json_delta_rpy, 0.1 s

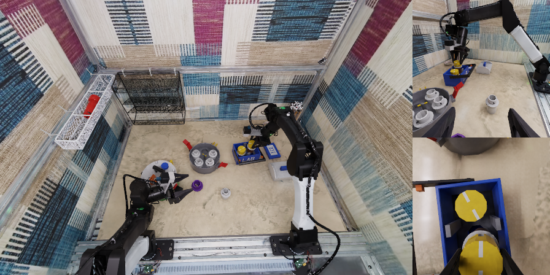R 463 -198 108, 2 48 -88, 100 1 2, 42. L 206 137 195, 30 -95 0, -95 -30 0, 63. Camera -113 60 882, 63 -1 -78, -3 -100 -1

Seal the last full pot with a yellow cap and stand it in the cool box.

{"right": {"position": {"x": 0.1, "y": -0.5, "z": -0.1}, "rotation": {"roll": -0.3, "pitch": 0.0, "yaw": -0.1}, "grip": 0.29}, "left": {"grip": 0.69}}
